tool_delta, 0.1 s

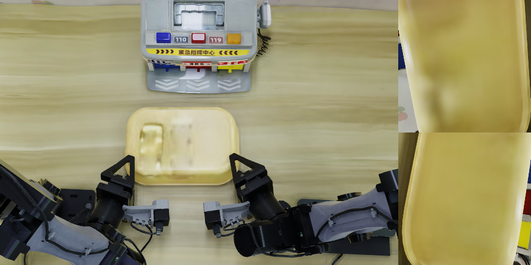R 77 1008 172, -46 41 79, -17 -91 37, 66. L -142 1009 167, 31 41 86, -13 91 -40, 66. Camera 1053, 0 97 24, 100 0 0

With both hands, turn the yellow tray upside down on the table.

R497498501498499497459 L499500503504501499459
